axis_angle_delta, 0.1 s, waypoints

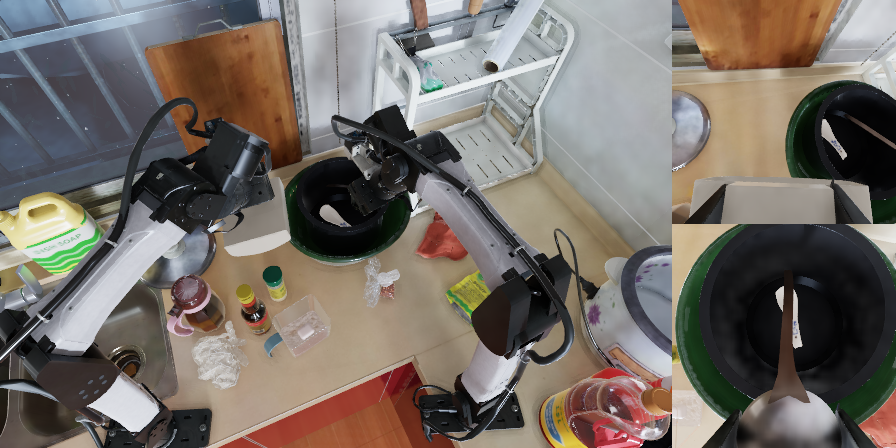R 377 -128 233, 39 26 -88, 53 -85 -1, 57. L 353 99 317, 70 -3 -71, 15 -97 19, 60. Camera -112 -47 875, 55 -2 -83, -5 -100 -1

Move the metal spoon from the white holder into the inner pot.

right position: 0.2 0.6 -0.6; rotation: -0.04 0.35 -0.93 4.1; gripper: 5.0
left position: 0.1 0.1 -0.4; rotation: 0.96 -0.01 0.27 1.2; gripper: 5.0
